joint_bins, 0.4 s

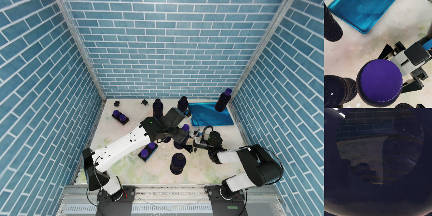R joints 18 87 18 57 -54 -11, 263 -76 135, 29 95 -12, 96 -30 1, 74. L joints -56 90 94 -52 -5 -4, 243 -39 284, 43 -52 -74, -77 -63 0, 72. Camera -115 70 882, 65 -2 -76, -1 -100 2

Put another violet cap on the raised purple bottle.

95 128 127 132 129 131 94 139 99 93 137 130 131 195
